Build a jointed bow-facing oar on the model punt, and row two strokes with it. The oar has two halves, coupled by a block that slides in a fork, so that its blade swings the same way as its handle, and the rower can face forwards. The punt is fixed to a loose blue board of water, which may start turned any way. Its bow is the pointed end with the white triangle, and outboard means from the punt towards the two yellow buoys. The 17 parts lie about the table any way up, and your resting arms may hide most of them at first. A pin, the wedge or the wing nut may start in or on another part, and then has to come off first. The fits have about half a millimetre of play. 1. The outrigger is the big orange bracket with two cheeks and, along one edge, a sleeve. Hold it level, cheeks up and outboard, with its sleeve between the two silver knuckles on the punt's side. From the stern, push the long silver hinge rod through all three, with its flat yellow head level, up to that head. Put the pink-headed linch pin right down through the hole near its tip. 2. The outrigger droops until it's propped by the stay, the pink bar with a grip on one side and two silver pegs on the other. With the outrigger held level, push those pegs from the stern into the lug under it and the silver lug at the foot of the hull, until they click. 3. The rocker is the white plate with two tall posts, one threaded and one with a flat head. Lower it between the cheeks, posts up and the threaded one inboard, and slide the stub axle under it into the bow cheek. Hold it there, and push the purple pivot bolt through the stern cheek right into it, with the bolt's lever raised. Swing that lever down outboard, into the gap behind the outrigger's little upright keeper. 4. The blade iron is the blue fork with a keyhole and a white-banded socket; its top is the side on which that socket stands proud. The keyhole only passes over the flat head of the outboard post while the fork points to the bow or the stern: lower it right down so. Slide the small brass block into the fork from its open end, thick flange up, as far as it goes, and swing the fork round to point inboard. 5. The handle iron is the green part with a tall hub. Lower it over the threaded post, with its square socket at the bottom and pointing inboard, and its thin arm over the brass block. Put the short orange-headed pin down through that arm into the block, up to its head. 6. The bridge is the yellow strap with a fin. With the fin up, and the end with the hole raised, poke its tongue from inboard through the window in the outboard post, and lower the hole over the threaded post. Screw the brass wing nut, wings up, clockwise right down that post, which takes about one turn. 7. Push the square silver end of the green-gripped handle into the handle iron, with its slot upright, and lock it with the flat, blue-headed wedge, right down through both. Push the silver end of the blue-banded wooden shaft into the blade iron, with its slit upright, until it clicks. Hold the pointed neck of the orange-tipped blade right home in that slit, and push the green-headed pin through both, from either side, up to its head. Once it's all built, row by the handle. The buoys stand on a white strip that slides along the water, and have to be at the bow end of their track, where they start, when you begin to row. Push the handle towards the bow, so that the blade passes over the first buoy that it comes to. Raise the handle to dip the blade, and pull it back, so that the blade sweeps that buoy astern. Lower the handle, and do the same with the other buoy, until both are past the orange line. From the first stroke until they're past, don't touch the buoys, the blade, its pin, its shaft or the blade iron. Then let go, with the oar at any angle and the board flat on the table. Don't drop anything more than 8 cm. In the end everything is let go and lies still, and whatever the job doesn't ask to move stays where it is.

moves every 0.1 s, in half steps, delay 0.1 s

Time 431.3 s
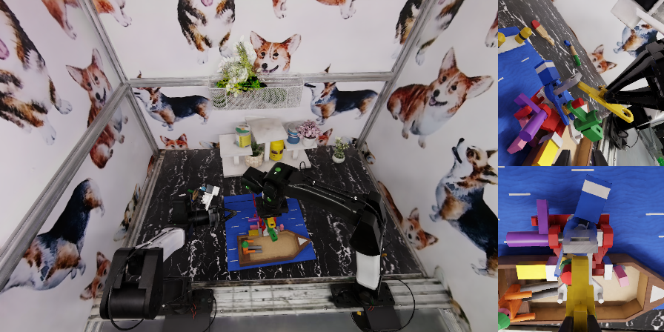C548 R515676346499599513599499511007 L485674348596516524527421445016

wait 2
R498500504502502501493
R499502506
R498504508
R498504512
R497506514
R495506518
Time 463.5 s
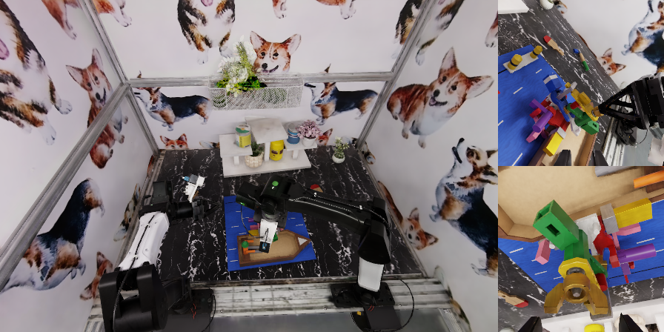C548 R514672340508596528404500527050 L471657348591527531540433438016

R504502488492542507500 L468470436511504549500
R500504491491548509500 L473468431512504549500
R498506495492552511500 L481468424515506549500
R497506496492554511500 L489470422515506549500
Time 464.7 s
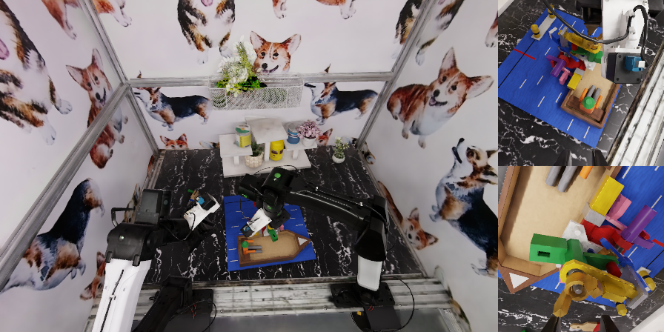C548 R515672339506599514448491585026 L474646317562569536551499414016

R493506496489558508500 L495494497531482536500
R493506496489556508500 L494490503535478532500
R493506496489556508500 L487486511538474527500
R496506495489558508500 L488482514538472522500
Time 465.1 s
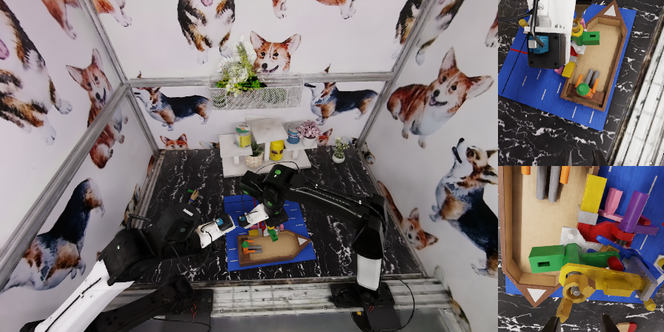C548 R515672340504599510473492596026 L478647309554575539539520410016

R493506496489558508500 L487482516540472523500
R493506496487558507500 L491486513541476526500
R490506497487558507500 L495488506544482519500
R492506498487558507500 L495484502549486510500
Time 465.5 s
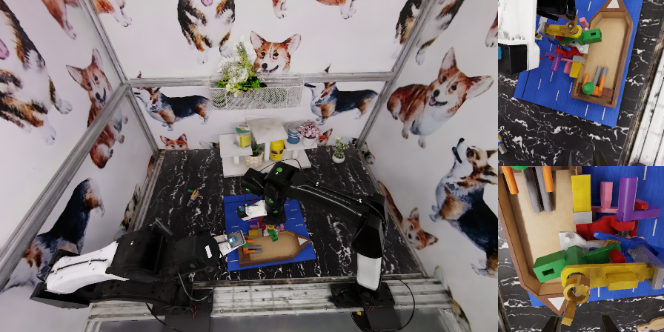C548 R516673340502600505500495600026 L481647306544574550533539414016

R492506498488558505500 L503482495548494491500
R492506498488558505500 L512480490544498476500
R490504497489542503500 L519486494547502475500
R490504497492526503500 L526488493552504482500
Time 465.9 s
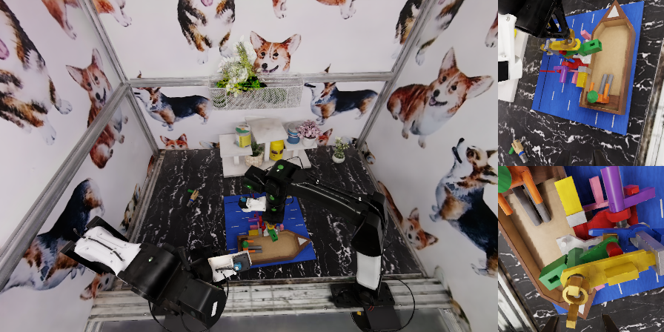C548 R516673340500600501526499596026 L485647299552562559527553420016

R490504497496514500500 L530492498557504491500
R490504497496506500500 L532492499557506498500
R492504498 L534496504554504508500
R492504498 L537496503552502518500
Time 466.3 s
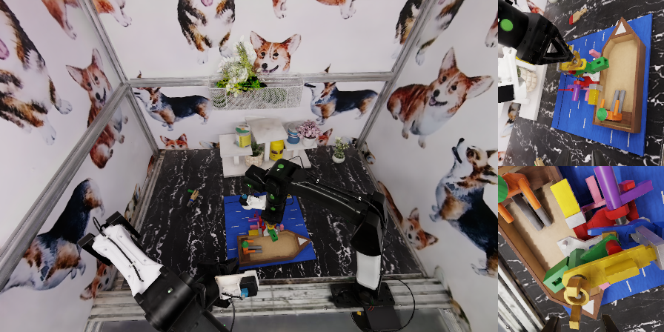C548 R516673340499600500531501595026 L490649296553549569522571433016

R494504499 L537500503549502528500
R496502500 L535504507546502533500
L530502511540502528500
L528498512534504525500
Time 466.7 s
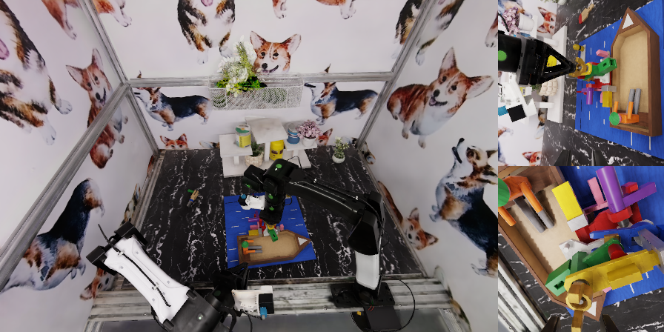C548 R515673340499600498532502595026 L496654295546544577508584447016

L525496513527504514500
L522496514520504506500
L518494514515502501500
L514496512515502501500
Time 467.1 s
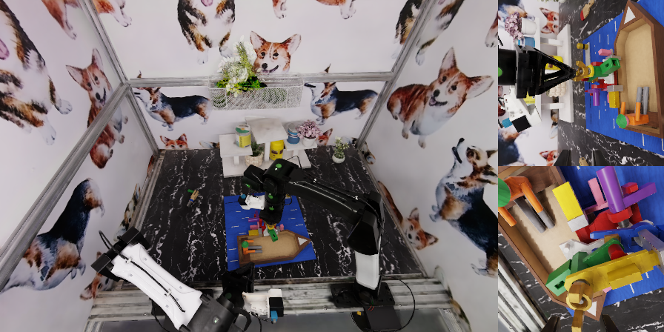C548 R515673340499600498532502595026 L500655296544543579503587451016

L510496512513502500500
L508498511515502501500
L507498513515500501500
L505496512513500500500
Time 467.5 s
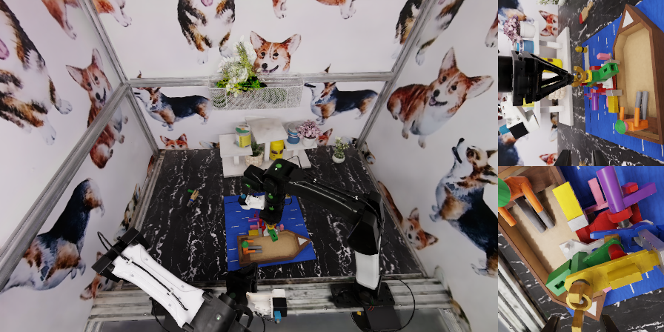C548 R515673340499600498532502595026 L502656296545543579502587451016

L504496513513500500500
L504498513513500500500
L504498513513500500500
L504496513513500500500
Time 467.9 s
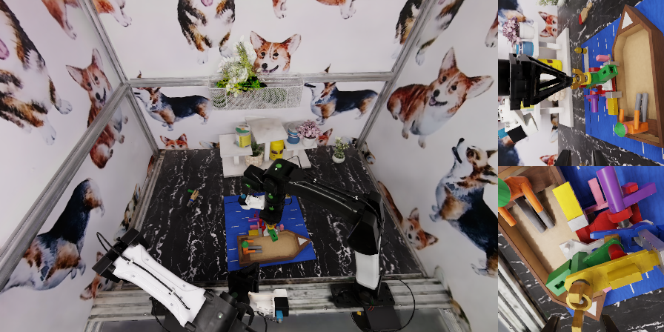C548 R515673340499600498532502595026 L503657296545543579501588452016

L502494513513500500500
L502496514513498500500
L502496514513498500500
L502496514513498500500
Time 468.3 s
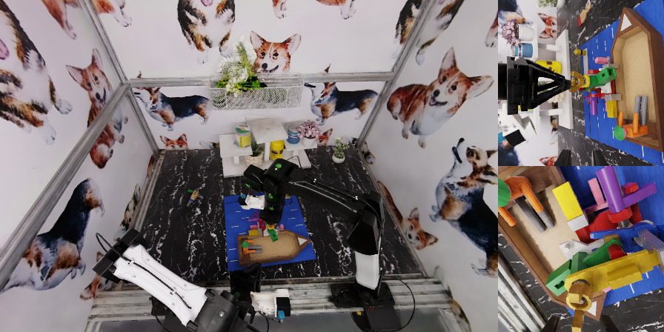C548 R515673340499600498532502595026 L504658297545543579501588452016

L502498513513498500500
L502498513513498500500
L504500513513498500500
L503500515513498500500
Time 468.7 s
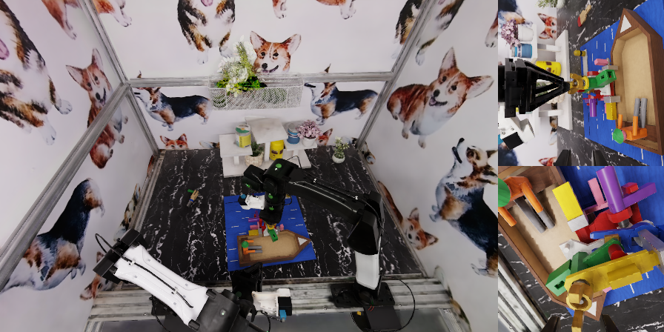C548 R515673340499600498532502595026 L505659297545543578501587452016

L500498513513498500500
L498494512513500500500
L496492512513498500500
L496492512513498500500
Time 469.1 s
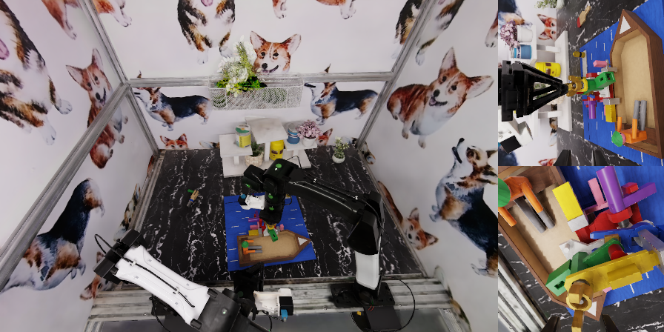C548 R515673340499600498532502595026 L506660297545542578501588452016

L494490512512498499500
L494492511511498501500
L496494507508498502500
L495496504
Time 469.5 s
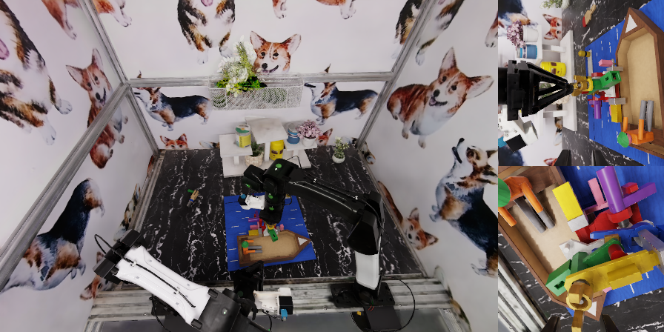C548 R515673340499600498532502595026 L506659298545539581502590456016

L496498503
hold
hold
hold
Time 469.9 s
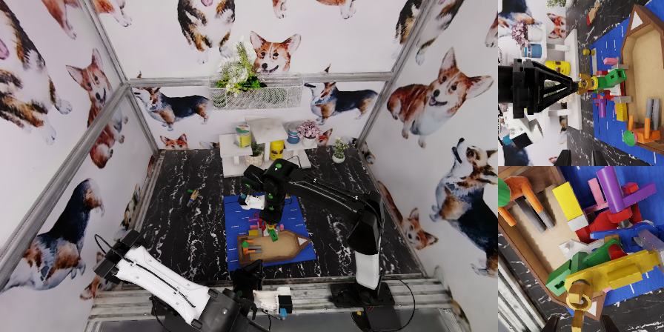C548 R515673340499600498532502595026 L505658299544538581501591458016

hold
hold
hold
hold
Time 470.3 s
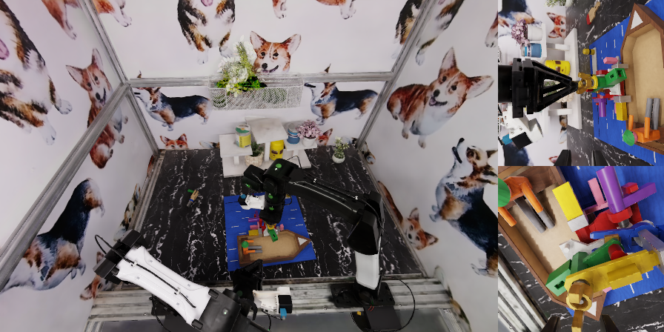C548 R515673340499600498532502595026 L505659299544538582501591458016

R500510500500502500500
R500518500500504500500
R498524499500506500500
R501522498
R500518500500506500500
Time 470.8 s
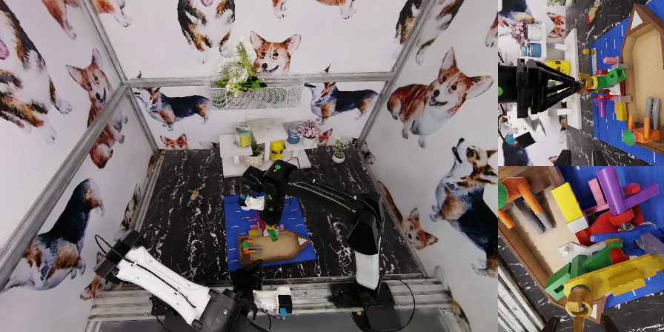C548 R515676340500600498533502595026 L505659299544538582501591458016

R500518500502506501500
R503522499500508500500
R503524499500508500500
R502514501502508501500
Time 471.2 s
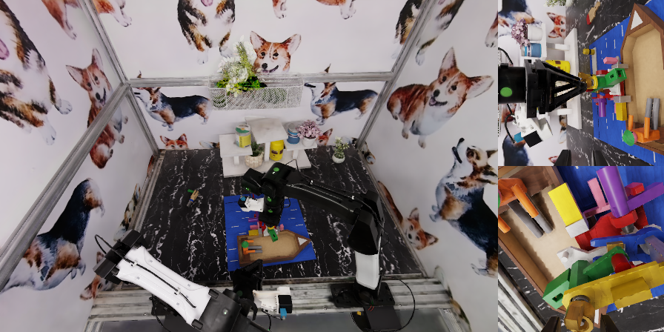C548 R515678340500600498534502594026 L505659299544538582501591458016

R500508500502530501500
R501504498502554501500
R504502497502576501500
R505502498500586500500
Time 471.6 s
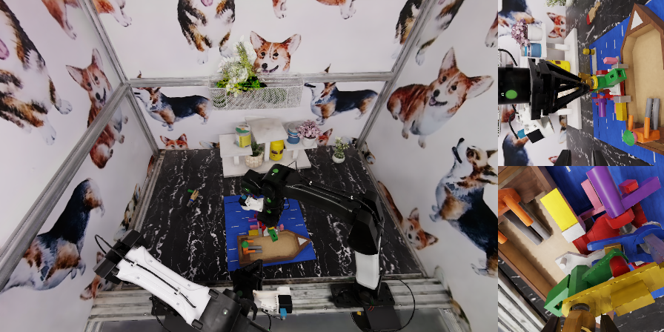C548 R514679340499600498551502586026 L505658299544538581501591458016

R505502498500592500500
R505500498499594502500
R504500497499594502500
R504500497499594502500
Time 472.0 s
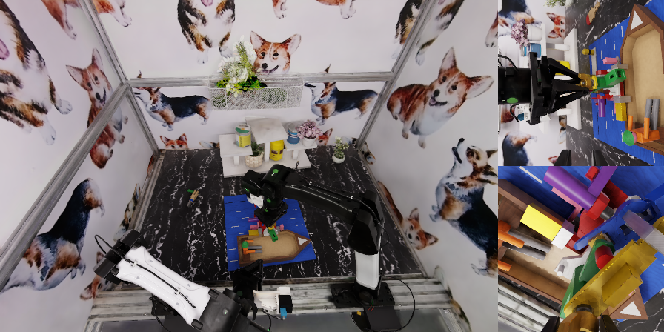C548 R514680340499600499581502558026 L505658299544538581501590457016

R505500496500596500500
R505500496500596500500
R505500496499596502500
R506500497499596502500
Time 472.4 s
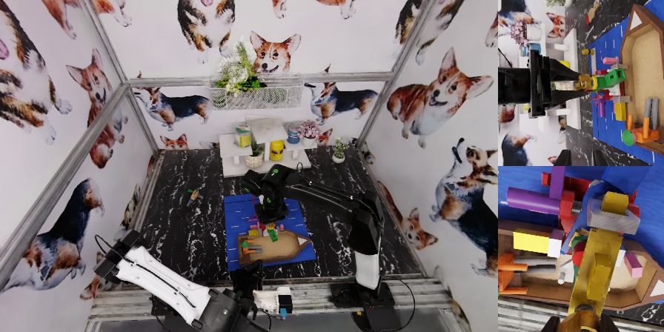C548 R515680340499600499598502518026 L505659299544538581501590457016

R506500497499596502500
R504498497501596503500
R504498497501596503500
R504498497501596503500
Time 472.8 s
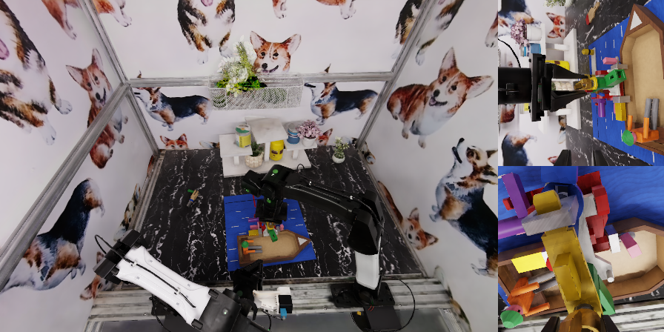C548 R515680340499600499597501474026 L505659299544538581501590457016

R504496497501596503500
R504496497501596503500
R503496499501596503500
R503496499501596503500
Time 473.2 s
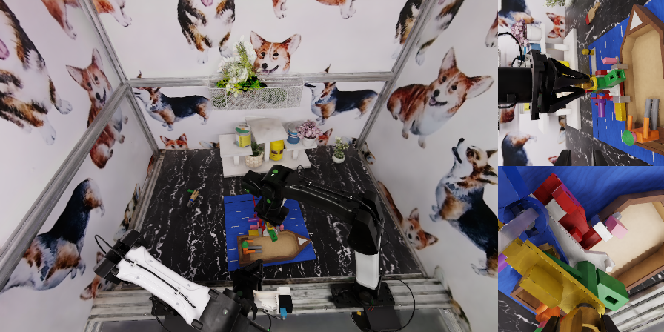C548 R516680340499600500576500435026 L505659299544538581501590457016

R503496499501570503500
R504496497503546504500
R504496497504524502500
R504496497504514502500
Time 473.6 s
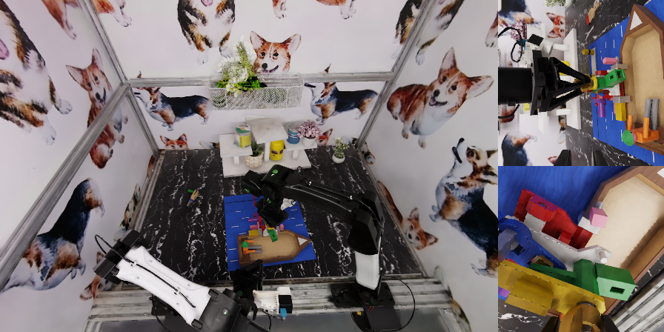C548 R516680339500600500556500417026 L505659299544538581501590457016

R504494500504510502500
R504494500504506502500
R504492500
R504490500
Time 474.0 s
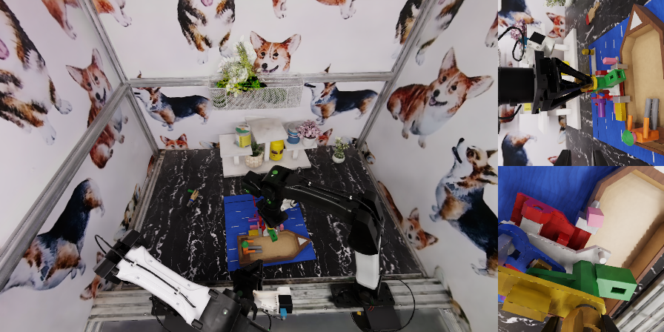C548 R516681339499600500553500415026 L505659299544538581501590457016

R504490500
R504494500
R504498500
R504502500
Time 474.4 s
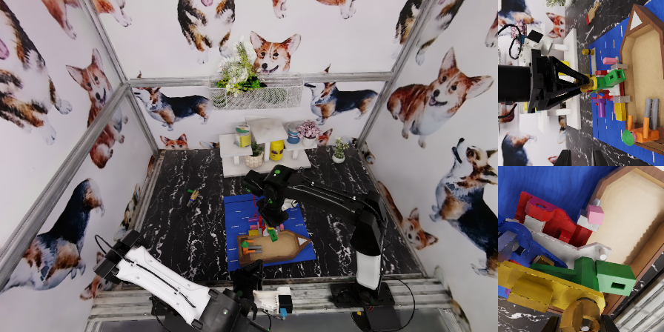C548 R516679339498600501553502415026 L505659299544538581501590457016

R504502500
hold
hold
R503502499499476497500
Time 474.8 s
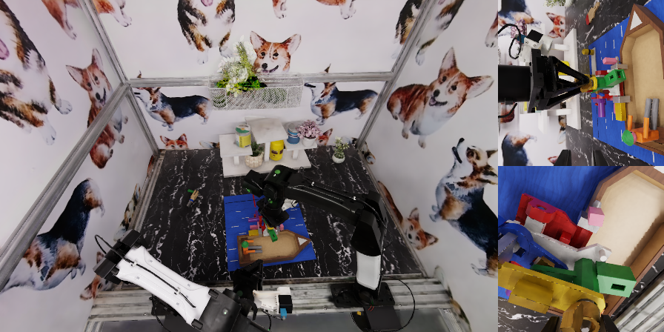C548 R516679340498600502553502415026 L505659299544538581501590457016

R501502498499452497500
R502492496499446497500
R503482495497450496500
R503472495497458496500
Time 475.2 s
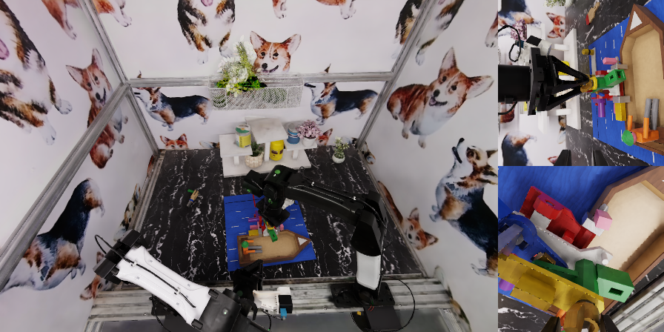C548 R516679339499600501568502427026 L505659299544538581501590457016

R498466495499462497500
R499478493497432496500
R501494494498402495500
R500502496497376494500
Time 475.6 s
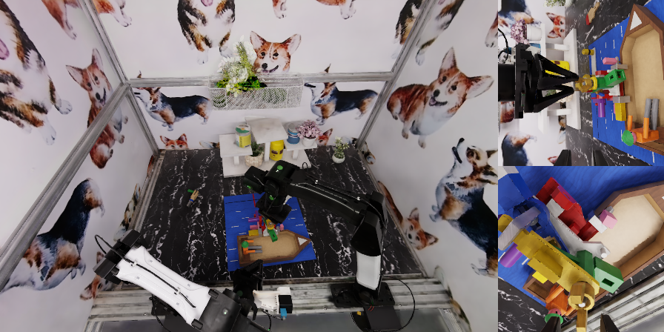C548 R516674339498600501585502447026 L505659299544538581501590457016

R497504496498362495500
R494504499497356496500
R493506501499352497500
R491506500499352497500
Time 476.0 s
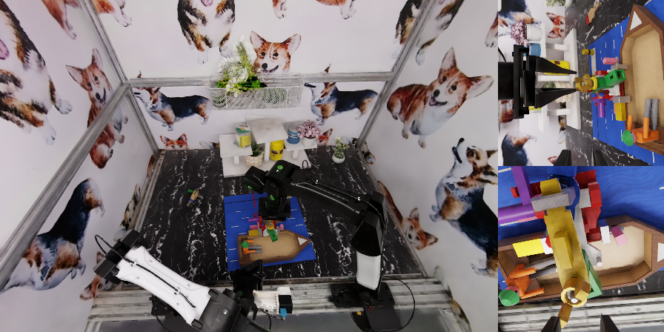C548 R517674339499600500600501509026 L505659299544538581501590457016

R490506502499350497500
R490506502498350499500
R490506502496350498500
R488506501496350498500
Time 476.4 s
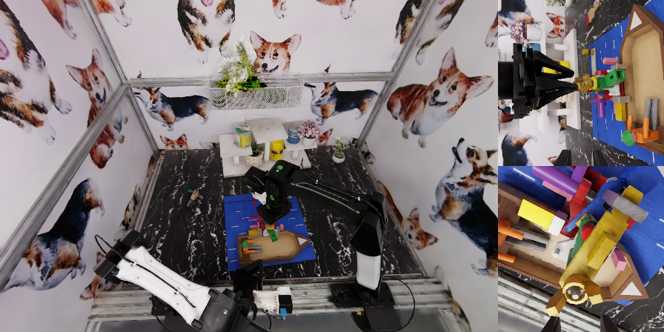C548 R517674339500600499571500571026 L505659299544538581501590457016

R488506501496350498500
R488508501496350498500
R487510500496350498500
R487510500496350500500
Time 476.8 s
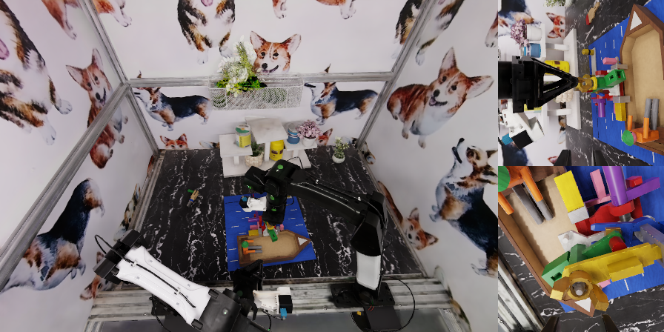C548 R517673339502600500509500600026 L505659299544538581501590457016

R485510499496348500500
R485510499494348499500
R485510499494350499500
R485518499496390500500
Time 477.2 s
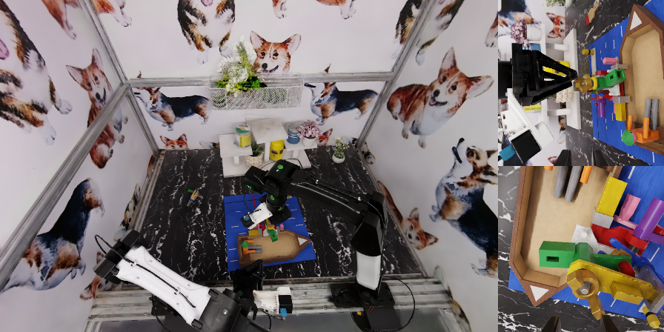C548 R517673339503600501442501582026 L505659299544538581501590457016

R483526498495430502500
R483532498495462502500
R486528497495480502500
R486526497495488502500
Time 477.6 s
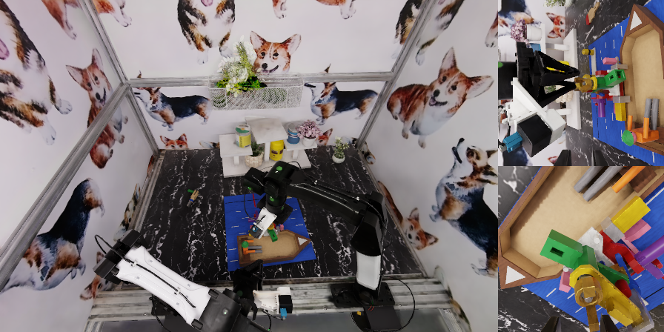C548 R517676339504600501422502563026 L505659299544538581501590457016

R486526497495492502500
R487530495495494502500
R486530497494496503500
R486524497495524504500
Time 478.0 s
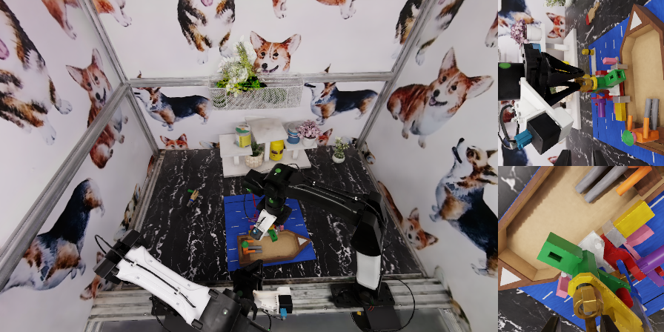C548 R517678339504600501421503562026 L505659299544538581501590457016

R486516497495550504500
R488512496497574505500
R488512496495586504500
R491510495495592504500
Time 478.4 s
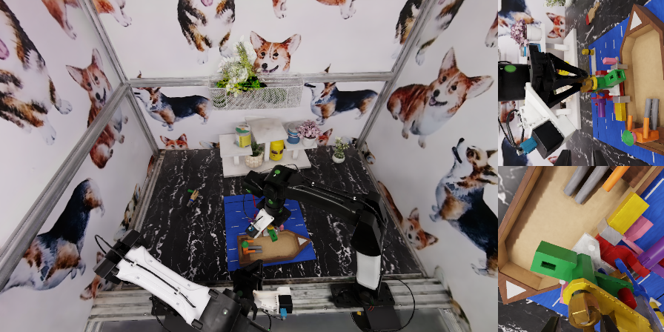C548 R516679340503600501440501580026 L505659299544538581501590457016

R488508496495596504500
R488508496495598504500
R488508496495600504500
R491508495495600504500
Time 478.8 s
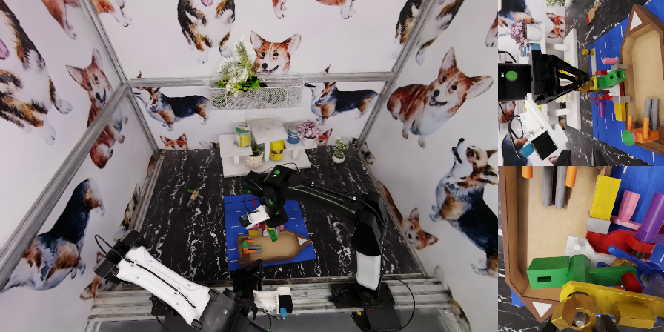C548 R516679340503600501481500598026 L505659299544538581501590457016

R491508495495600504500
R490508497495600504500
R490508497495600504500
R490508497495600504500
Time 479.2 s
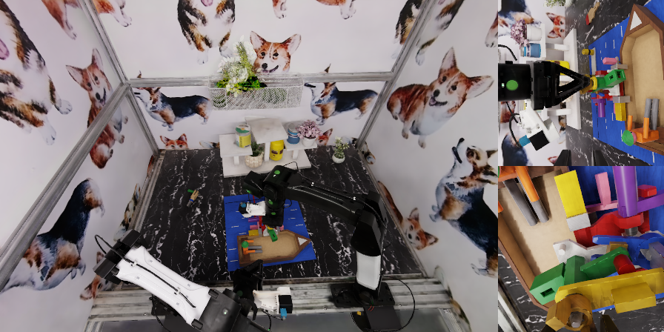C548 R517679340502600501527499596026 L505659299544538581501590457016

R488508496497600505500
R488508496497600505500
R488508496496600507500
R488506498497600505500
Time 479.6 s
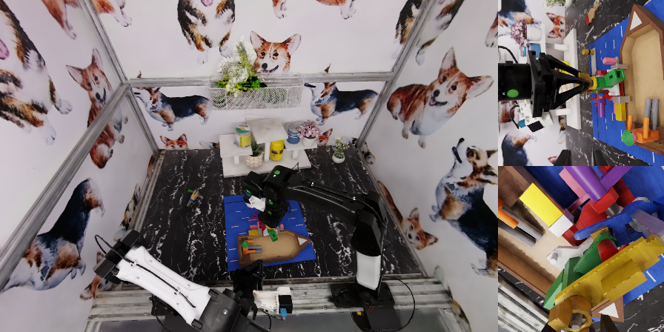C548 R517680340502600500567499574026 L505659299544538581501590457016

R488506498497600505500
R489504499499600506500
R489504499499600506500
R488504501499600506500
